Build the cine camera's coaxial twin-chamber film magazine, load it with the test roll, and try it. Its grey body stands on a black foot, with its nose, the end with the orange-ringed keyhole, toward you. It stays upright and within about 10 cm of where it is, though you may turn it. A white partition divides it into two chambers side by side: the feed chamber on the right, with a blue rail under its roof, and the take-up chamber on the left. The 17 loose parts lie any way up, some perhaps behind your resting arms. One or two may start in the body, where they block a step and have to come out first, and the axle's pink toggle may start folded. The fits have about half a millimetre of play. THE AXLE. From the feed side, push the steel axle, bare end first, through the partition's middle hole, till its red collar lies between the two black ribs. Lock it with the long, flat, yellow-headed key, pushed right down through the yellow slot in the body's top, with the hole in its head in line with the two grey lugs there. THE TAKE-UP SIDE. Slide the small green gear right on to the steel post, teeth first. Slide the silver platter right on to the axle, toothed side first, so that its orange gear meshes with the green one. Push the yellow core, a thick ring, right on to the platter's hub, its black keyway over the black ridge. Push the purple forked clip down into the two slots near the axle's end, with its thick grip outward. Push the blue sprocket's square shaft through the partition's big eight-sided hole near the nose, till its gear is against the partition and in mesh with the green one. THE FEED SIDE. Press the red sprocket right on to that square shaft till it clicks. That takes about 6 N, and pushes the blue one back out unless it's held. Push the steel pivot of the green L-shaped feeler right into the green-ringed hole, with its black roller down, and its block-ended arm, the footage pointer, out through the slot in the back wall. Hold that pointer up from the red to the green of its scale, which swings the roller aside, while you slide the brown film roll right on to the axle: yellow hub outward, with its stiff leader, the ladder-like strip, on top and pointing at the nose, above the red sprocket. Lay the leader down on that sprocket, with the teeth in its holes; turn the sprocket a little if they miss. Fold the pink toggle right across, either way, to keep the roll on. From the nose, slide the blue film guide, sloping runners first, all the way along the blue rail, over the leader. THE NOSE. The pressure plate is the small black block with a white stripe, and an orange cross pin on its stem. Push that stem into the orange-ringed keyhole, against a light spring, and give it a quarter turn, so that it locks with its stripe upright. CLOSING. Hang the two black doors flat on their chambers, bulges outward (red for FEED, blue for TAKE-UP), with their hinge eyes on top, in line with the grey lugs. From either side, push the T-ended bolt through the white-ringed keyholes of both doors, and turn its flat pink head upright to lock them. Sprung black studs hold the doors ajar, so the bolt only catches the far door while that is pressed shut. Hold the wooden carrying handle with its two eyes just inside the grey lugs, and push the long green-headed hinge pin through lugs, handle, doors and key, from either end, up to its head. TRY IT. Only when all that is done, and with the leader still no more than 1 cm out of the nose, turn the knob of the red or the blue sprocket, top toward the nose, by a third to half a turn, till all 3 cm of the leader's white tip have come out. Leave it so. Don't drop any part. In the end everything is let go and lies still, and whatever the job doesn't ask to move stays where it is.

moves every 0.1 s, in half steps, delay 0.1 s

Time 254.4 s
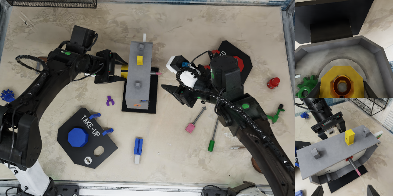C572 R515691322428551547553497585057 L482720339574566510503482598046

L503500497
L509500496
L511500497
L515498500501502504490
L520498501
L524498502
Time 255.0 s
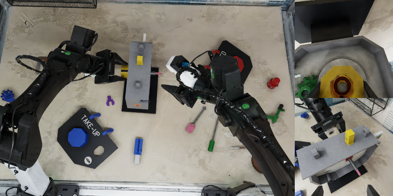C572 R515691322428551547553497585057 L482720338574567510503482598046

L522500504
L518500503
L515500504
L515500504
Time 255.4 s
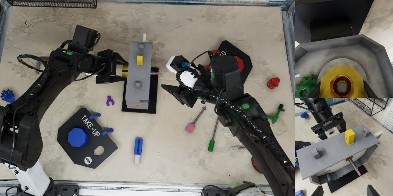C572 R515691322428551547553497585057 L483720338573567510503482598046

L518500503
L520500503
L518500503
L512502503
L508500502
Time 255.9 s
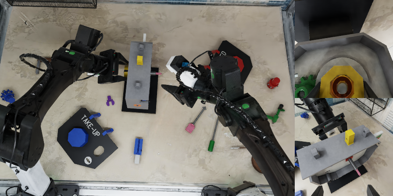C572 R515691322428551547553497585057 L484720338573568510504482598046

L507500504
L505500503
L505500503
hold
hold
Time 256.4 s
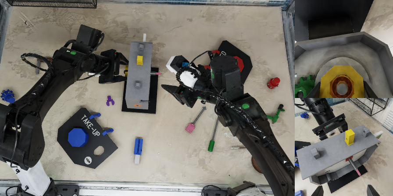C572 R515691322428551547553497585057 L485720338573568509504482598046

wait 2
L493498502
L486500505
L482498506
L482498504
L482500504
L485500502
L487500503
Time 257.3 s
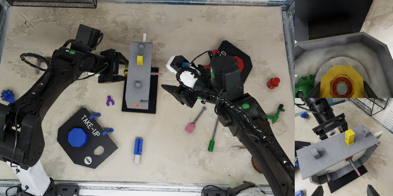C572 R515691322428551547553497585057 L485720339573567509504482598046

L489500503
L489500503
L489500501
L494500500
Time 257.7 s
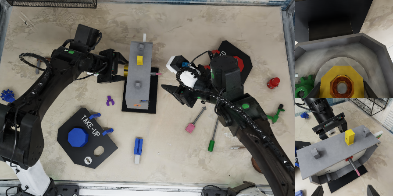C572 R515691322428551547553497585057 L483720339574567509505482598046

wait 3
L504500499
L511500497
L516500496499500502490
L520500495
L519500497
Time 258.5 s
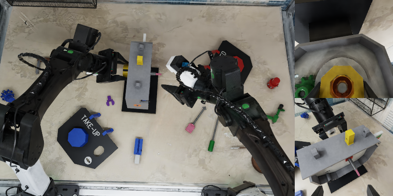C572 R515691322428551547553497585057 L484720339574567509505482598046

L519500497
L515500500
L513500499
L510500501
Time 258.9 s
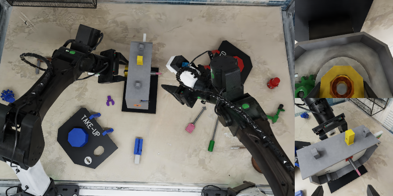C572 R515691322428551547553497585057 L485720338573567509505482598046

L510500501
L510500501
L510500501
L508502500
L506502500
hold
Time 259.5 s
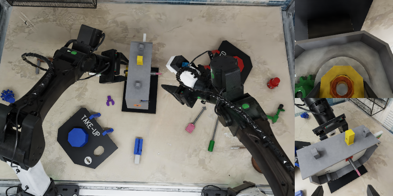C572 R515691322428551547553497585057 L486720338573568509505482598046

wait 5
L502500501
L502500499
L504500499
hold
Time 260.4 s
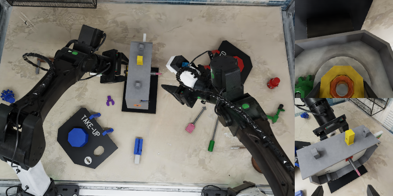C572 R515691322428551547553497585057 L486720338573568509505482598046

hold
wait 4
L502500499499500502520
L500500500499500502520
L500500500499500502519
